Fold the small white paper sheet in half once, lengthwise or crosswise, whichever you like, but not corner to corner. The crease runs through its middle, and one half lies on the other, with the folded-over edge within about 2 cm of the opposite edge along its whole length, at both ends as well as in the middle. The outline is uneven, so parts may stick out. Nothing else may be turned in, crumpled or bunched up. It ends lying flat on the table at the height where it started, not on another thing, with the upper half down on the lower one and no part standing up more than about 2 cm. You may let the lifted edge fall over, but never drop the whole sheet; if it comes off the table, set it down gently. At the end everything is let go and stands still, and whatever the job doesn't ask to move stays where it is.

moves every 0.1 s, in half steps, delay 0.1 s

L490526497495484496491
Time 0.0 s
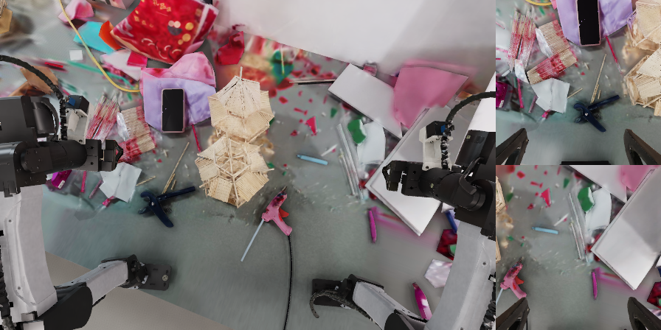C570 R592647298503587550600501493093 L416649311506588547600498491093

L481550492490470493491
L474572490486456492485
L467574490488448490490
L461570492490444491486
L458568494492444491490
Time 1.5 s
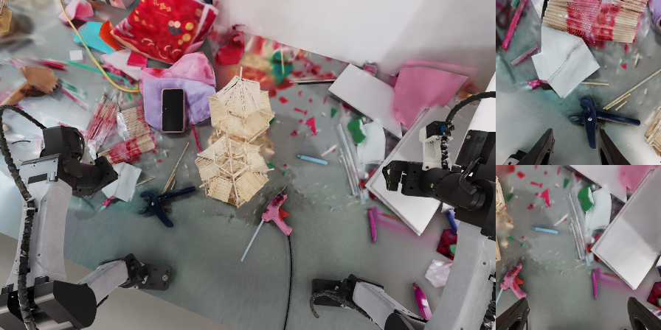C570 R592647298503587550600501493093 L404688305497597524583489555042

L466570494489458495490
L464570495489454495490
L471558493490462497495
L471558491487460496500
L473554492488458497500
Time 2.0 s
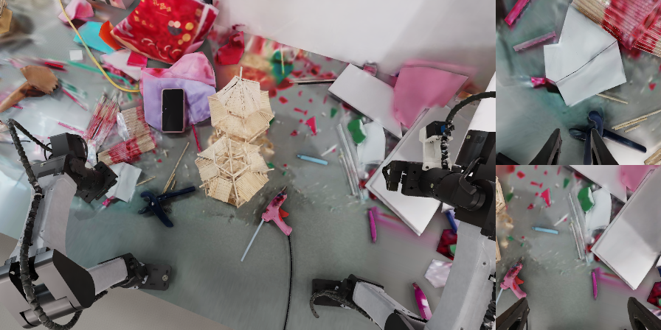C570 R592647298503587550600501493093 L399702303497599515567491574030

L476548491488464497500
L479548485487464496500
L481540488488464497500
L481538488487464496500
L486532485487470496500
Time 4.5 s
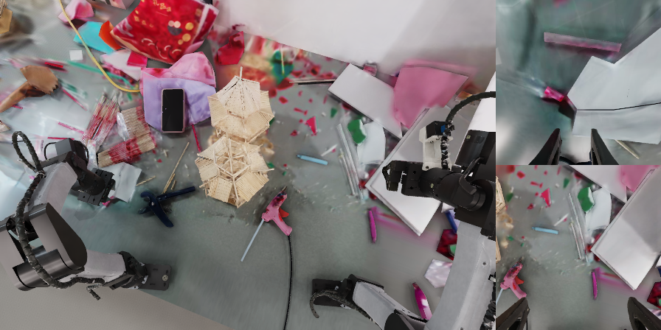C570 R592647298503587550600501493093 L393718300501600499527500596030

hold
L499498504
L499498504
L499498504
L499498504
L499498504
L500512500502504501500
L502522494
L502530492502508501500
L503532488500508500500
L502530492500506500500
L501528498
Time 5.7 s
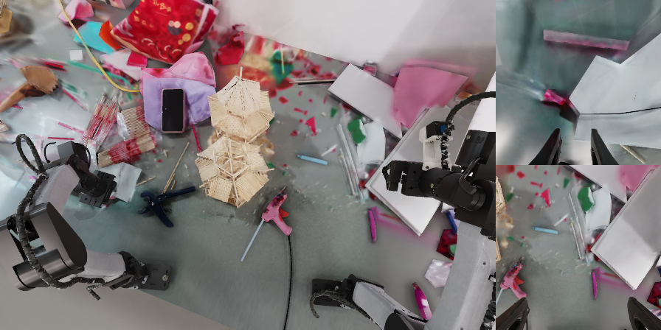C570 R592647298503587550600501493093 L393720300501600500528500596030

L501530496
L501530496
L502528494
L502528494
L502522494500504500495
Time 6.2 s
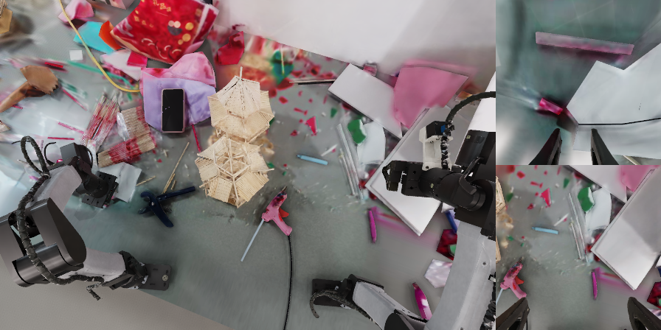C570 R592647298503587550600501493093 L393723300501600500529500596030

L502518494500504500495
L502514494
L504514493
L504514493
L505514491
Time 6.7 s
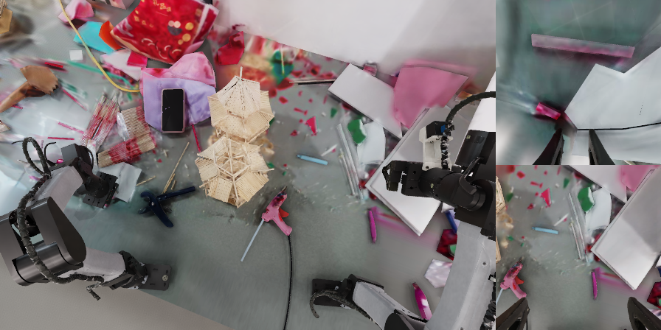C570 R592647298503587550600501493093 L393724300500600501529499596026

L502510494498504499492
L501506496498502499492
L501504498
L501504496
L501502496
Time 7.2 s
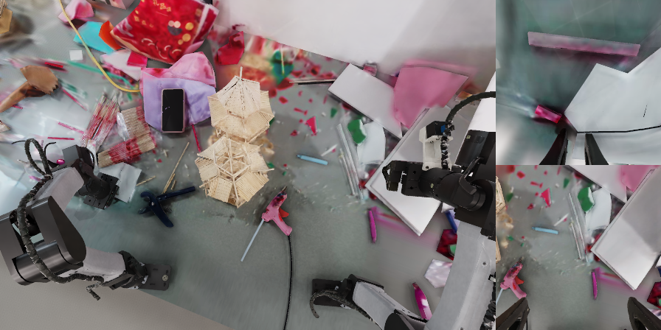C570 R592647298503587550600501493093 L393725300500600501530499595019

L501502496
L501502496498500499492
L501502496498500499492
L501502496498500499495
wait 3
L502502501500500500488
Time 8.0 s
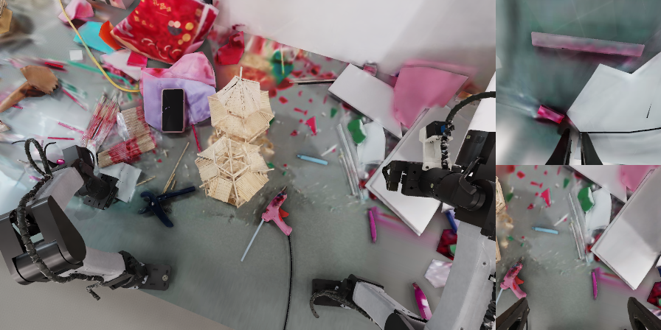C570 R592647298503587550600501493093 L393725299500600500530500595012

L502502499500500500488
L504502501501500498492
L503502503501500498492
L503502503501500498492
L503502503
L503502503
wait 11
L503486503
L503470503498500499492
L503452509491500502492
L504434514486500504492
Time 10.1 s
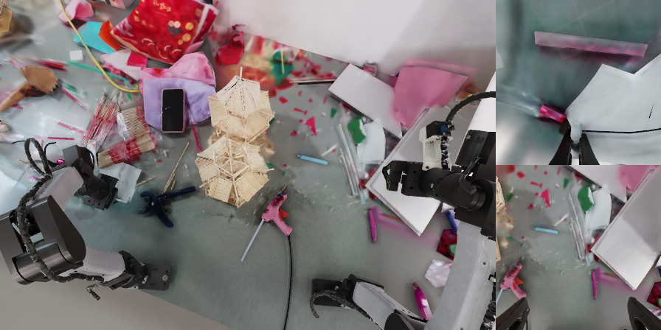C570 R592647298503587550600501493093 L393725299500600499530501595008

L506424529483500508492
L510422530476498510492
L514432536472496510492
L515440540469494512492
L518456545469494514492
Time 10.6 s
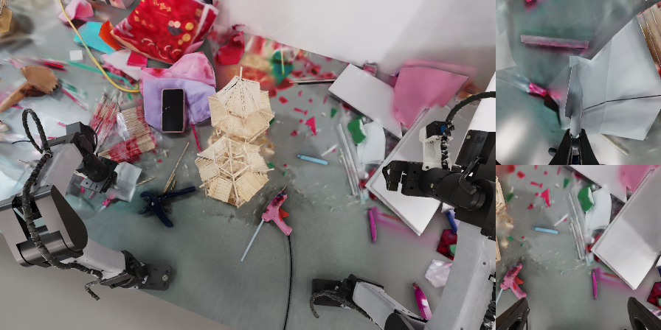C570 R592647298503587550600501493093 L395714308498599489533511594008

L519468547469494514492
L518484543471494514492
L516492536475492513492
L509490517482492511492
L505492512486494511492
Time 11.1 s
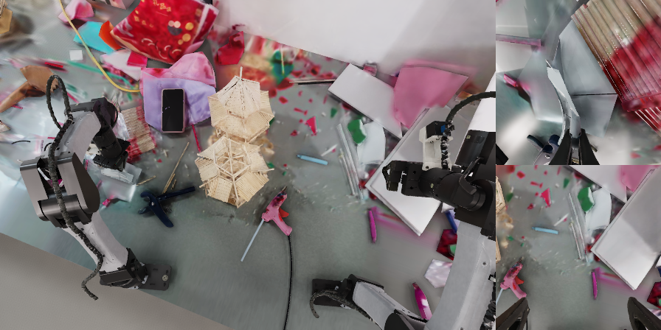C570 R592647298503587550600501493093 L400715322494596474532527591008

L502492509489496509492
L502494515491496510492
L503494511491498508492
L502492507494498507492
L499490504496498507492
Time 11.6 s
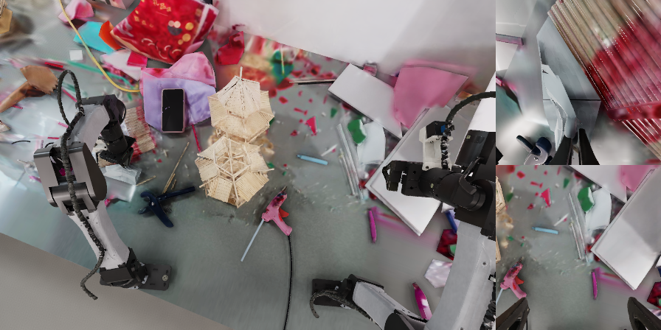C570 R592647298503587550600501493093 L401719325493595468530532590008

L499490504498498508492
L500492506498498508492
L501494511500498506492
L499490510500500506492
L497486510502500507492
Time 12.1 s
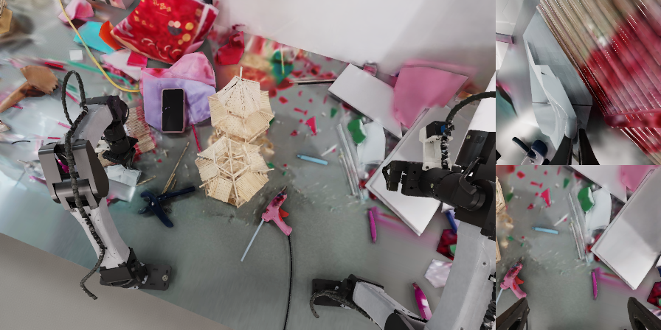C570 R592647298503587550600501493093 L401721325493594466530534589008

L497482510502500507492
L497480510502500507492
L497480510502500507492
L498480508502498507492
L497484503500498506492
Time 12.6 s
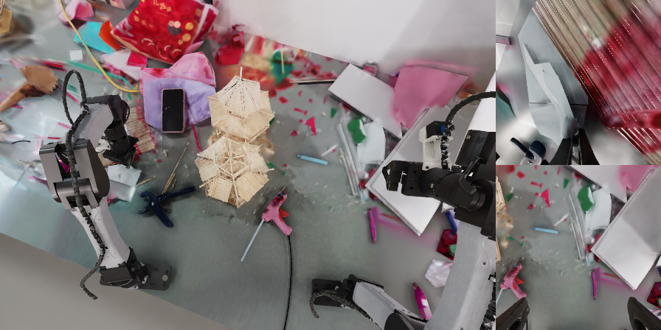C570 R592647298503587550600501493093 L401721326492594467530534589008

L497488495
L497490495
L499494496
L501494498
hold
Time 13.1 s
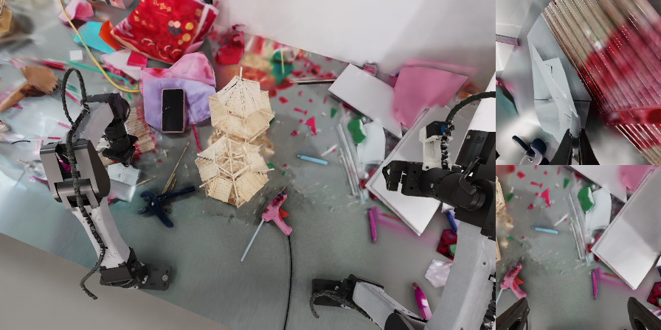C570 R592647298503587550600501493093 L401719326490594466528535589008

hold
hold
L499498502502502499514
L499498502502502499514
L499498502502502499512
hold
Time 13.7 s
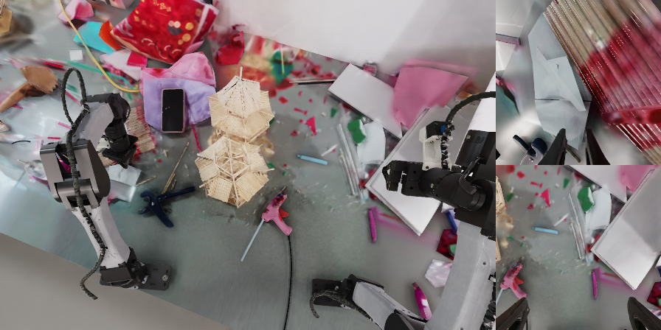C570 R592647298503587550600501493093 L401719326490594466528535589020

hold
hold
L501482504502500501506
L502466507502500501506
L499444502516500494511
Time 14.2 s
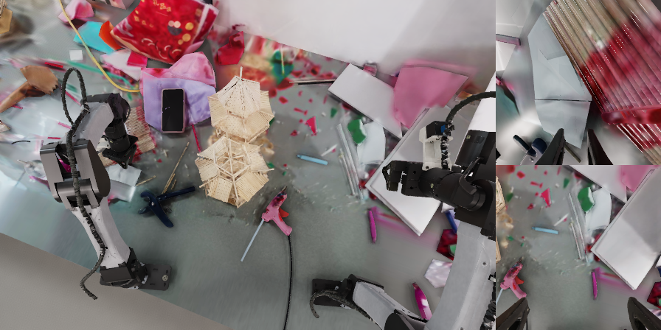C570 R592647298503587550600501493093 L401719326490594466528535589025

L499426496530500490508
L498414485541500487511
L497416491549500483508
L493450502536498486505
L497484512522500490500
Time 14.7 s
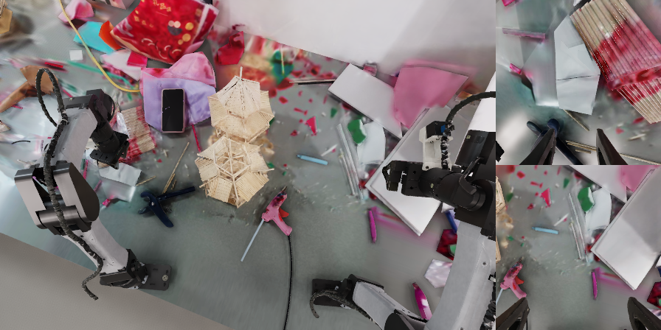C570 R592647298503587550600501493093 L401704323494599485530516594041

L501510517509502492500
L505518512504502495500
L503514511
L502514509
L500512506
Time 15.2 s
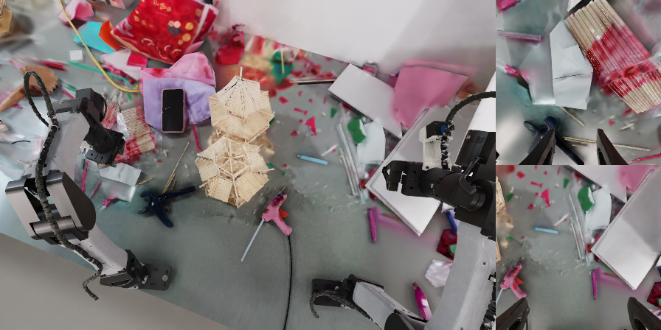C570 R592647298503587550600501493093 L401702324496600491530509595041

L501512502
L499510502
L498508499
L498504499
hold
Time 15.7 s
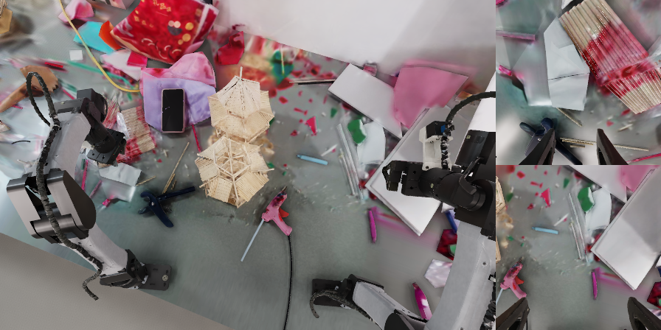C570 R592647298503587550600501493093 L401703325498600492531508595041

hold
hold
hold
hold
hold
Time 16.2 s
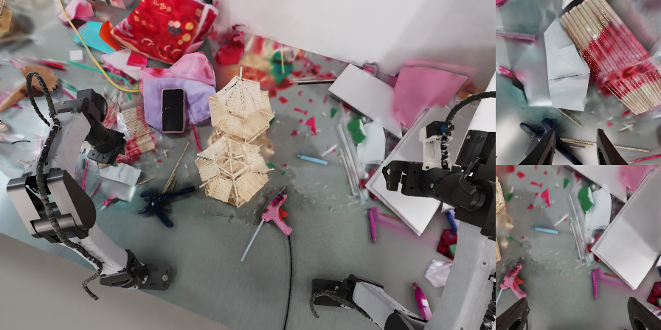C570 R592647298503587550600501493093 L401703325498600492531509595041

hold
hold
hold
hold
hold
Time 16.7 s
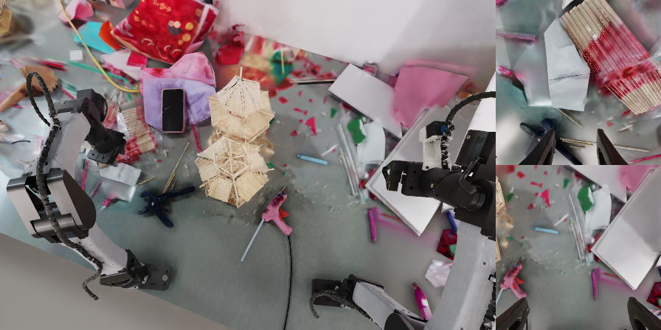C570 R592647298503587550600501493093 L401703325498600492531509595041

hold
hold
hold
hold
hold
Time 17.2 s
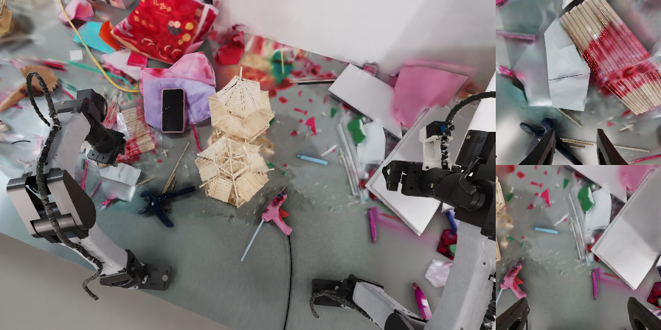C570 R592647298503587550600501493093 L401703325498600492531509595041

done
